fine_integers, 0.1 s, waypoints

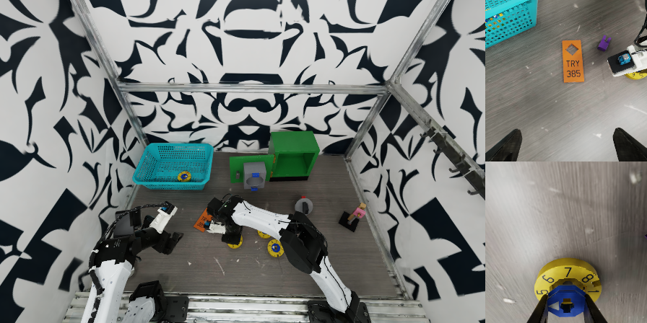R 243 59 32, -1 -2 -100, 98 -19 -1, 33. L 217 279 166, 55 -31 -77, -49 -87 0, 89. Camera -60 27 873, 65 0 -76, 2 -100 1
24279,5915,3238,24203,19904,-394,3344,21740,27903,16578,27130,-7086,9681,8876

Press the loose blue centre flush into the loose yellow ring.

24388,6150,2275,24159,19866,-442,2252,21799,27990,16588,27129,-7093,9678,8888
